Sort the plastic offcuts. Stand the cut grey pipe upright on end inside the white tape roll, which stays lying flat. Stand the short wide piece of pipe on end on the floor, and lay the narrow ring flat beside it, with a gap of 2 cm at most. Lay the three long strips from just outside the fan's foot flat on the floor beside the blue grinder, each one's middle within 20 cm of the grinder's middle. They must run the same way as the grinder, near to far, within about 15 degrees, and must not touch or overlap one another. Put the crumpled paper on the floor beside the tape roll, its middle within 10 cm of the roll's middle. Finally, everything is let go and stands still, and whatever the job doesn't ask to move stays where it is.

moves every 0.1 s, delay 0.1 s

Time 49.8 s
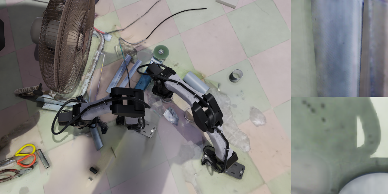C573 R520815349503600498592496462005 L429810317496599516593498536058

R524449521506500505500
R538442528508500506500
R549435533511499507500
R555436534512497507500
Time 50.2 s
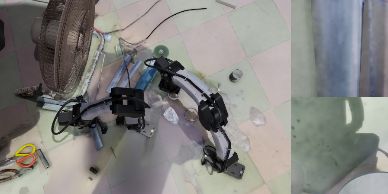C573 R530806353503600497591497459005 L429810317496599516593498536058

R558446534511496504500
R561456532510495502500
R562471533507495501500
R563480533505495500500
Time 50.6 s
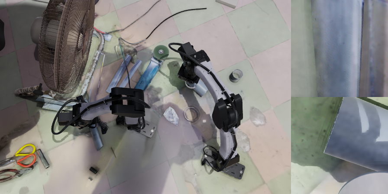C573 R552795364500600504590501457005 L429810317496599516593498536058

R563493532503494500500
R562511531499494499500
R559528527495493499500
R557534527495493500500
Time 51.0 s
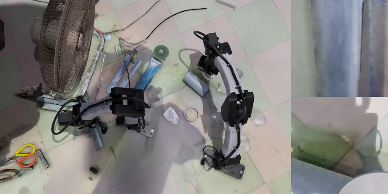C573 R574796374501600504590501457005 L429810317496599516593498536058

R546530522498494501500
R537525519500494501500
R522521513502495501500
R512520511503495501500
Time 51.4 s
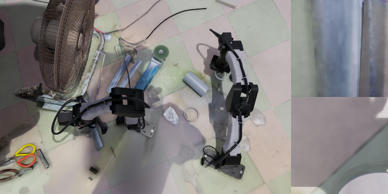C573 R591809378502600497591497459005 L429810317496599516593498536058

R504515504502496501500
R502514497499497501500
R501509497
R501504499
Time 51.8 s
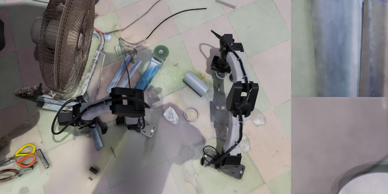C573 R593813380502600500592498461005 L429810317496599516593498536058

R501502500
R501502500
R501502500
R501502500
R501502500
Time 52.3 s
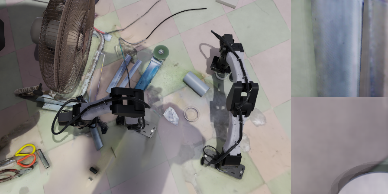C573 R593814380502600500593498462005 L429810317496599516593498536058

R500502500
R499502500
R498501500
hold
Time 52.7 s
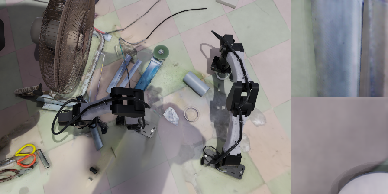C573 R594814380502600499593498463005 L429810317496599516593498536058

hold
hold
R499499500500500501524
R499499500500500501524
R499499500500500501513
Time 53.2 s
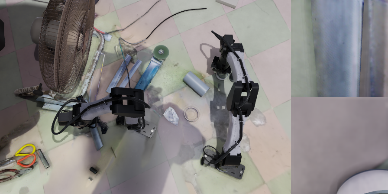C573 R594815380502600499593498463021 L429810317496599516593498536058

hold
R500493501
R500487501
R499473502502500501500
R499461505504499502500
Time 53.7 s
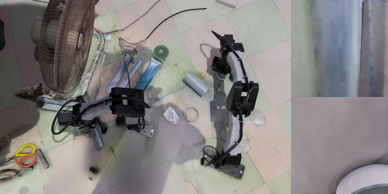C573 R593814379501600498593498463028 L429810317496599516593498536058

R494458503509495507500
R490457502515492512500
R484460492520486517500
R480462486524482520500
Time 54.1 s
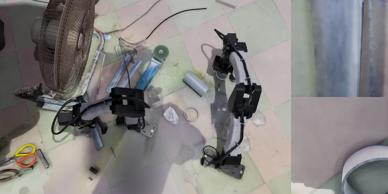C573 R592808378494600503594507467028 L429810317496599516593498536058

R476469481528476520500
R474475479530473519500
R472480477533471516540
R472481477535470514540
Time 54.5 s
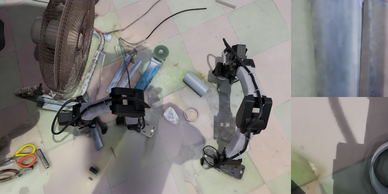C573 R588803375475593526595528488028 L429810317496599516593498536058

R473480473537469512540
R474479470538469510525
R476478466539470507513
R477478463540471504500
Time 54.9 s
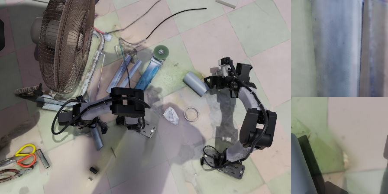C573 R581802367453571552588534532091 L429810317496599516593498536058

R479479462540473501500
R482481461539475498500
R485484467531480497500
R488486474523484497500
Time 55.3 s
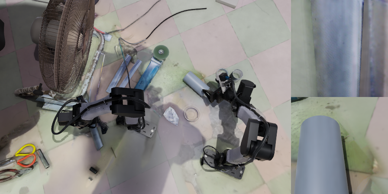C573 R577799356440547564577513563091 L429810317496599516593498536058

R491486485515489498500
R494487492510493499500
R495487496507496500500
R497488497505498500500
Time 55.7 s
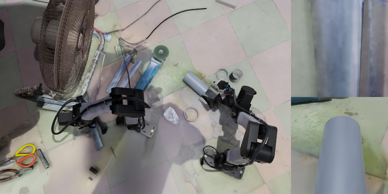C573 R575798352434540564570503571091 L429810317496599516593498536058

R497489498504498500500
R498489498503498500500
R498493499
R499496499
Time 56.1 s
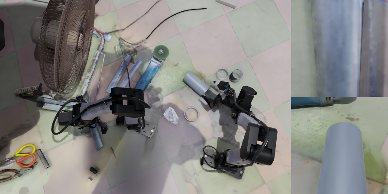C573 R575796352433538564569500572091 L429810317496599516593498536058

R500498500
hold
hold
hold
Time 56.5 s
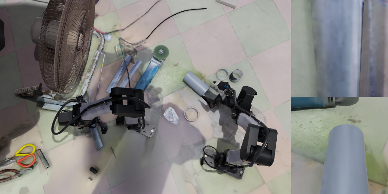C573 R574796351433538564569500573091 L429810317496599516593498536058

hold
R498503505
R495507508501501500500
R489518515500502500500
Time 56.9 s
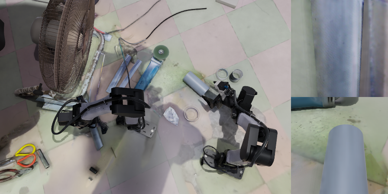C573 R575795352433537565569498572091 L429810317496599516593498536058

R482532517496504501500
R479543518492506502500
R481546518490507502500
R486540514490507502500
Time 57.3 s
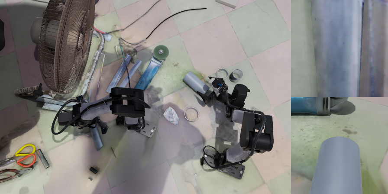C573 R570798358433532566568492573091 L429810317496599516593498536058

R491530513492507501500
R497516511495506500500
R499509509497505500500
R500506508498504500495
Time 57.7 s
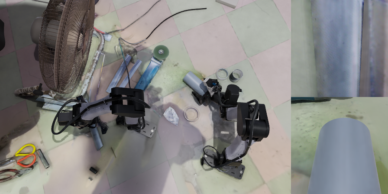C573 R566808360434536566571499571091 L429810317496599516593498536058

R499506507498503500495
R499506506498503500490
R499506506498502500490
R500504504499502500490
